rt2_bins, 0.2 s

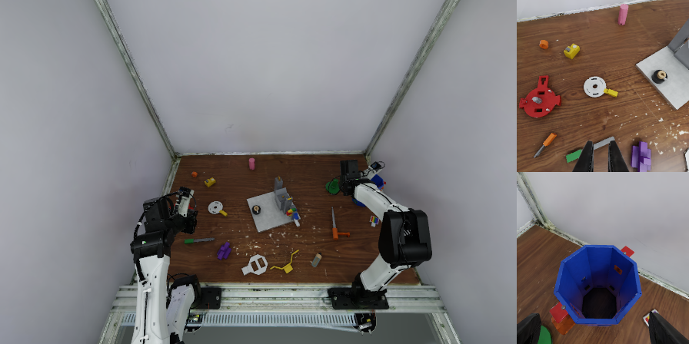R 415 -412 167, 42 -75 -51, -88 -48 0, 94. L 236 300 239, 72 -20 -66, -26 -96 0, 15. Camera -130 49 910, 64 2 -77, 0 -100 -2

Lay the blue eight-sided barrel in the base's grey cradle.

0 131 122 124 128 128 128 0 128 128 128 128 128 128 217
